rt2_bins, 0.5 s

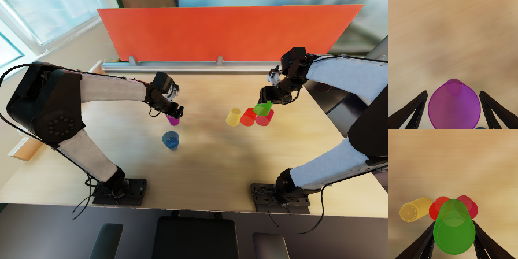R 374 -315 151, 40 0 -92, 0 -100 0, 61. L 369 139 78, 43 -20 -88, -42 -91 0, 94. Camera -86 -1 567, 58 4 -82, 4 -100 -2

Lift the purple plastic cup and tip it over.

0 128 128 128 128 128 127 56 128 129 128 128 128 128 51
